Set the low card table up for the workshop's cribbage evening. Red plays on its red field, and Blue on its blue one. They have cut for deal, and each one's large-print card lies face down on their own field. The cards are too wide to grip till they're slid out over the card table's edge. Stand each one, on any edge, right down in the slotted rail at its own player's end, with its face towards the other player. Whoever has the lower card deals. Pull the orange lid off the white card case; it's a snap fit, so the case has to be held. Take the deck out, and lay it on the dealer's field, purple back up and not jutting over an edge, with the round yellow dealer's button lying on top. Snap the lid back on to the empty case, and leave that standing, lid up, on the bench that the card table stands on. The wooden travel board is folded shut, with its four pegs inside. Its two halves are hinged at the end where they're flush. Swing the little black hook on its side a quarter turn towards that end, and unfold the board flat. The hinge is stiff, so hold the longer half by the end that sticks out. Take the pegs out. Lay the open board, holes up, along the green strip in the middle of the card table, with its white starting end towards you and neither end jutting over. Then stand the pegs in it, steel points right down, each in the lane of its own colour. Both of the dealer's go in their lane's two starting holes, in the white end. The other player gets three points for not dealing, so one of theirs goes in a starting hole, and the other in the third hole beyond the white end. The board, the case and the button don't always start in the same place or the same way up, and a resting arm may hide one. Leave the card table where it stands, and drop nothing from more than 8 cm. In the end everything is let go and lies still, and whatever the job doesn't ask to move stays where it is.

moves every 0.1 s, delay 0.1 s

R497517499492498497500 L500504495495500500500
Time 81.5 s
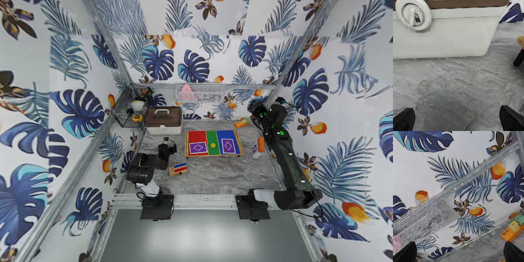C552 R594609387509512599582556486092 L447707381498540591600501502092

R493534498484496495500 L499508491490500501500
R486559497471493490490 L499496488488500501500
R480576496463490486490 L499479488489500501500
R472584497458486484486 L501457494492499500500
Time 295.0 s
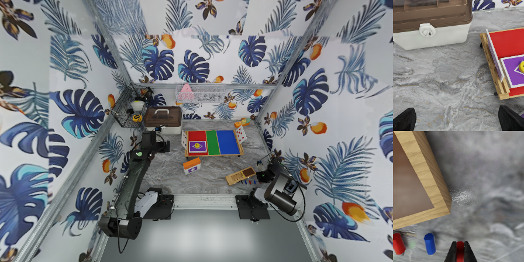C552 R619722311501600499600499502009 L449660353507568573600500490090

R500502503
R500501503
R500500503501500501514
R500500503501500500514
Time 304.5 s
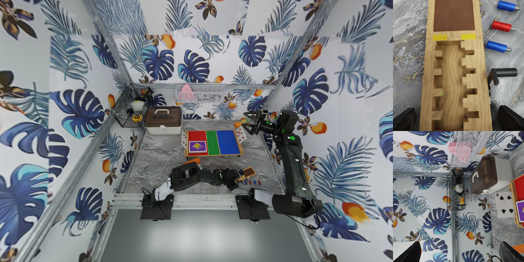C552 R568613363422515560517599496083 L572723315561575524535502406090

L502499500500500500460
L501499500500500500460
L500499499499501500460
L500499499499501500460
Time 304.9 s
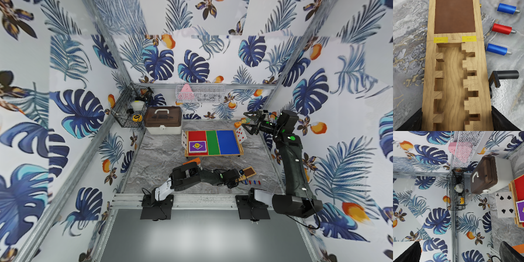C552 R568613363422515560517599497083 L572723315561575524535502406064

L500499500500501500460
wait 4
L498496499498500501490
L496492497497500502490
L495473499493497497490
L494454501489494492490
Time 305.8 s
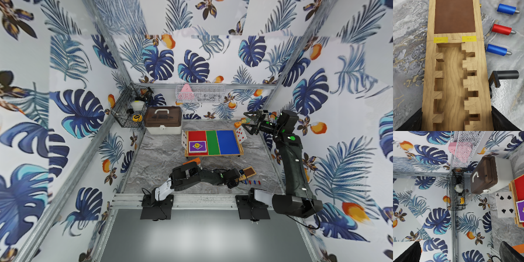C552 R568613363422515560517599496083 L572723315561576524535501406064

L488429509482488483490
L486406519478482473490
L483392528476477466490
L481389532475475463490
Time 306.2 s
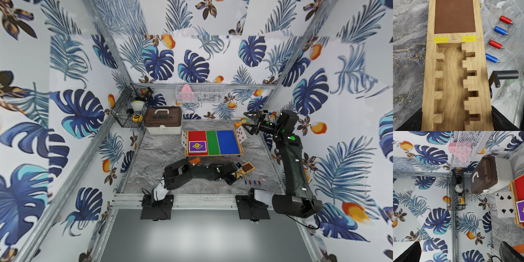C552 R568613363422515560517599496083 L567705320568571518548476416064

L480394531475475463490
L479399528475476463490
L479398526475479462490
L479395526475480460490
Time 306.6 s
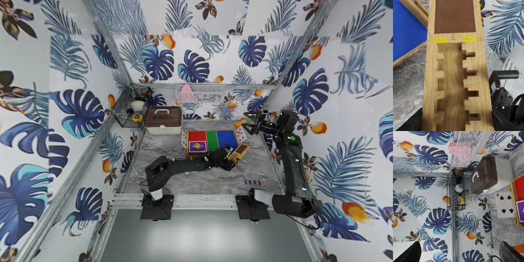C552 R568613363422515560517599496083 L559678331580555524557442442064

R499496505498502500500 L477389527475485456490
R497492510497504500500 L474385528475488452490
R488478519499505500500 L468385531476492449490
R482465527503505500500 L462387533477495447490
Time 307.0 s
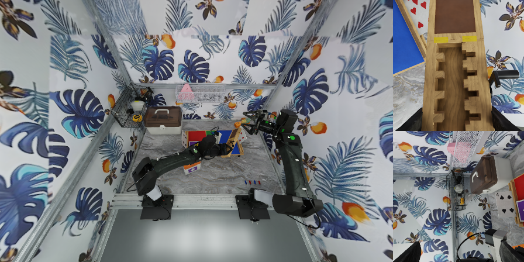C552 R566612364422516561517598495083 L552656342589535529543415470064

R475474531507504500507 L458394534480496449490
R474488532508504501507 L455401534481496451490
R474519527502502501505 L462420527488496461490
R476541523497499501500 L468434520494495470490
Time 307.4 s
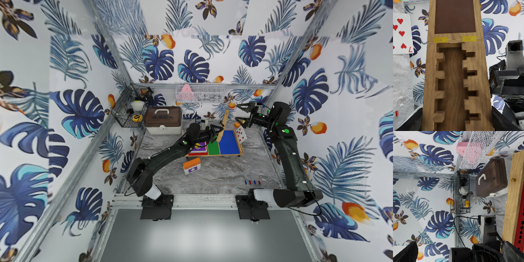C552 R555607371421513560517599500090 L539633362592503539502400503064

R486536518497500501500 L480448506500498480490
R495517514 L489457497504500485490
R500496510504502501500 L494461492508501489490
R501489507506501500500 L495461491510501490490
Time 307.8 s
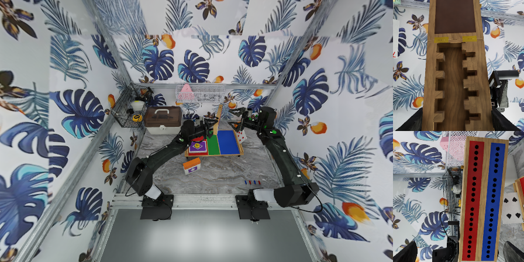C552 R551619374421518559517598492091 L535629366591498542492401512064

R501492506504501500500 L495463491511500491490
R501494505 L495463491511500491490
R500495504 L495465492511500492490
R500495502 L495469492509500493490
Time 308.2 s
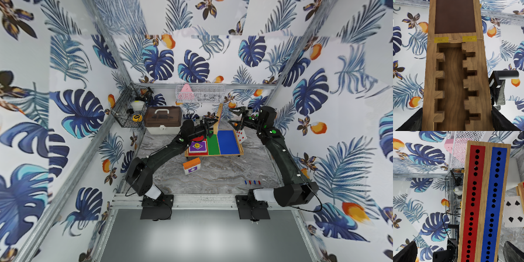C552 R551617375421516560516599495091 L535627366591495542489401510064

R500496500 L496475493507500495490
L497481494505500496490
L499491497503500498490
hold
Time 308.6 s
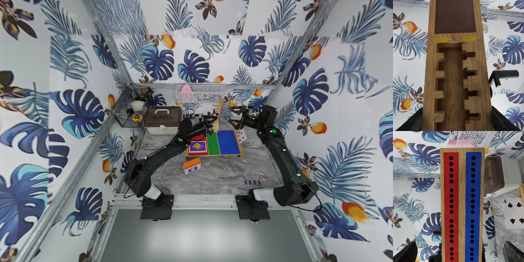C552 R551616375421515560516599497091 L534619364590486541483401503064

L501507502
L501508503498500502490
L501508503498500502490
L502508502498500502490
L502508502498500502490
L502508502
L501508502
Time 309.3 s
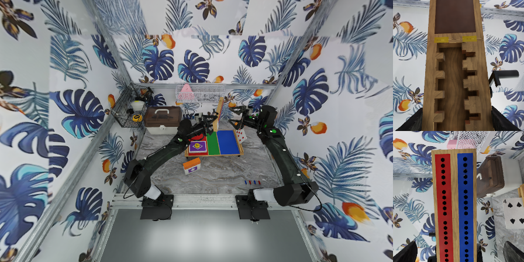C552 R551616375421515560516599497091 L533618363590484541482402502064

L502507502
L501505502
L501504502
L501504501
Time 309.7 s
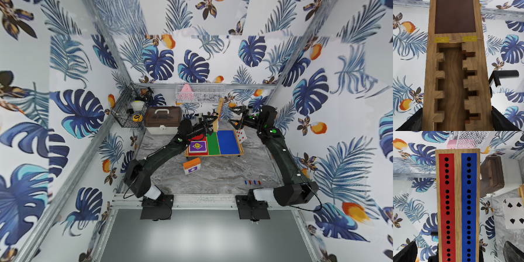C552 R551616375421515560516599497091 L533619364590486541483401503064

L501503501
L501503501
L501503501
R499500503501501500500 L501503501
R498499507501502500500 L500503501
R492499512501503500500 L500502501
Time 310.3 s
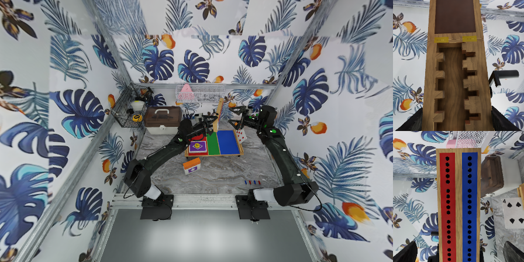C552 R551616375422516560517599496091 L534619364590486541484401503064

R488499517501504500500
R483500520501504500500
R481500521501504501500
R480499520501503501500
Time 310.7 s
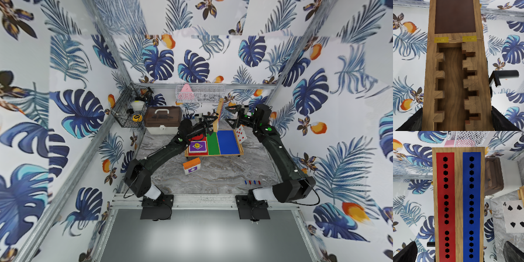C552 R545618380423517561518598496091 L534619364590486541484401503064

R481498519501502501500
R485497514
R489497510501501502500
R495497506
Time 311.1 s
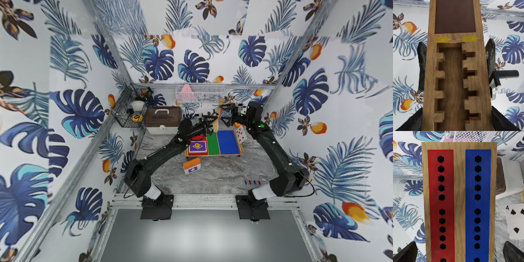C552 R539619383423518561519598495091 L534619364590486541484401503064

R498496505
R500495504
R500495504
R500495503501500502460
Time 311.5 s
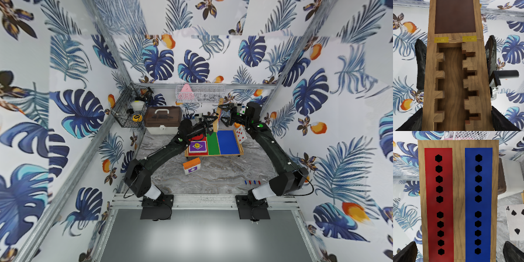C552 R538619384423518561519598495091 L534619364590486541484401503064

R500496503501500502460
R500497503501500502460
R500497502501500502460
R500497502501500502460
